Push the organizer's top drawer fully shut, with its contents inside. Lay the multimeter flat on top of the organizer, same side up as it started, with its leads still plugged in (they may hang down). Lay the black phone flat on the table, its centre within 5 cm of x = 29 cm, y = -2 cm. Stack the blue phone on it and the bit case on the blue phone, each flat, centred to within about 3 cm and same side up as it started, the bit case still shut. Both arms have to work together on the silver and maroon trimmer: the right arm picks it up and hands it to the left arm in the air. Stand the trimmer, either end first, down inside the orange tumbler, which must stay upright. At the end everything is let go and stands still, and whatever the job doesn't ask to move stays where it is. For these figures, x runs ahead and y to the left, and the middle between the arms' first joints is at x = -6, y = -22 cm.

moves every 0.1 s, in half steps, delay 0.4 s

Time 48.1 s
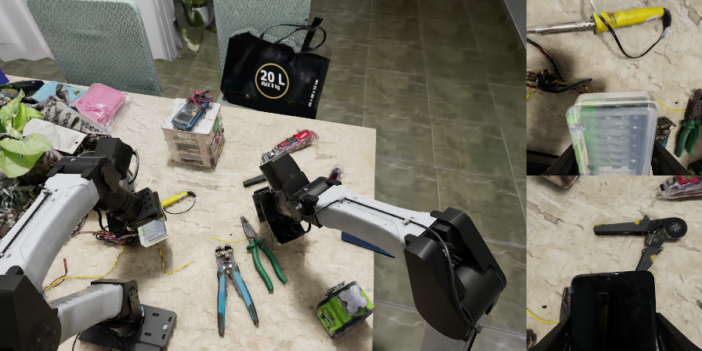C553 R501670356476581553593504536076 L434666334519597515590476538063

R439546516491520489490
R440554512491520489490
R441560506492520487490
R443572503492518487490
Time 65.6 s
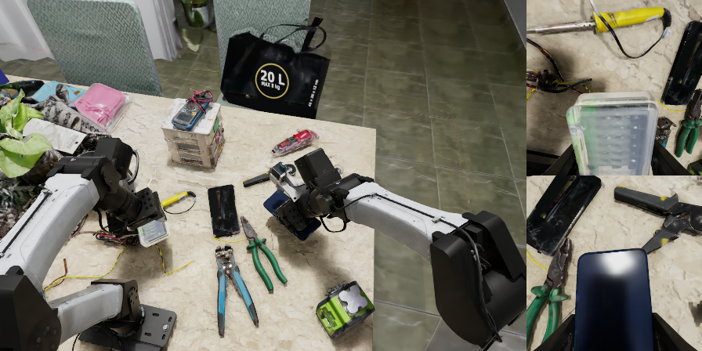C553 R512673347463586535574505567070 L434666334519597515590476538063

R449512534505538493490
R434514540505540493490
R450514530507534493490
R451518524505534493490
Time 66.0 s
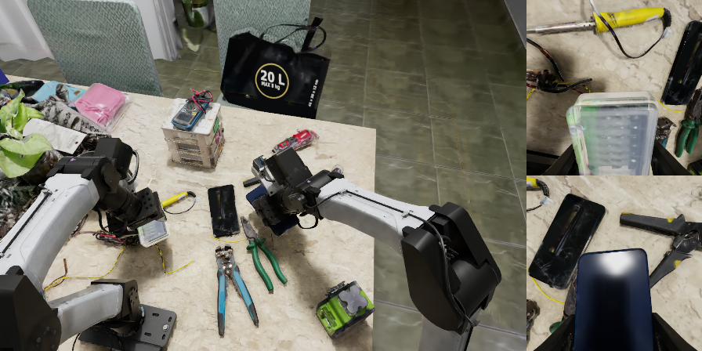C553 R500673351467586540582505557070 L434666334519597515590476538063

R452520526505538491490
R437518538507540491490
R454520528507534491490
R457526521505534491490
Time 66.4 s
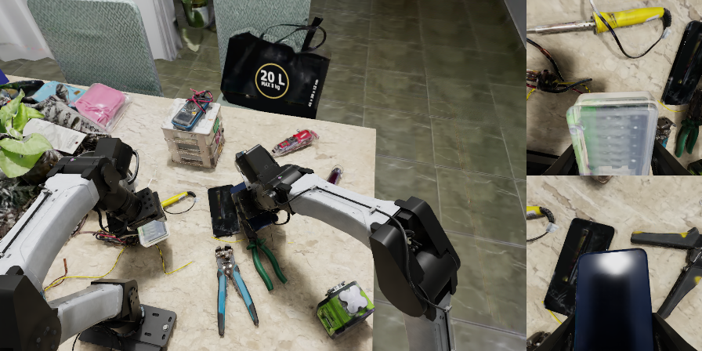C553 R489673354472586543588506547070 L434666334519597515590476538063

R461532521506536489490
R450530530507538489490
R463532521507532489490
R489546509506524487490
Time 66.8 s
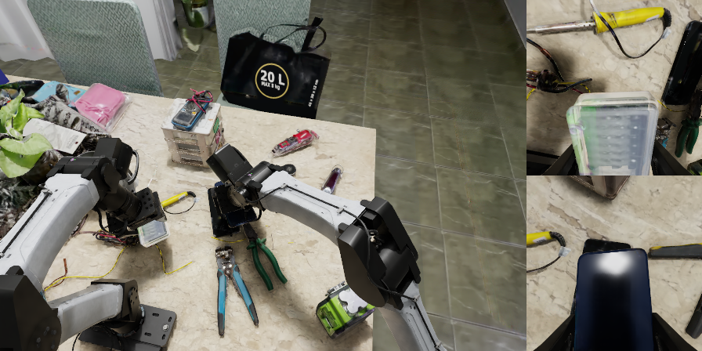C553 R478674357477586545593506536070 L434666334519597515590476538063

R509554505504520484490
R515554512506518487490
R510550517510516487490
R506544517511512489490
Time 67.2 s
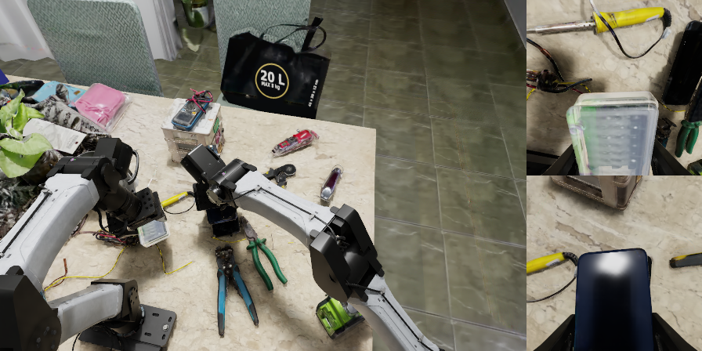C553 R467677360481586547596508526070 L434666334519597515590476538063

R504534517513512492490
R502528518513510492490
R502530518515508492490
R502536516513508492490
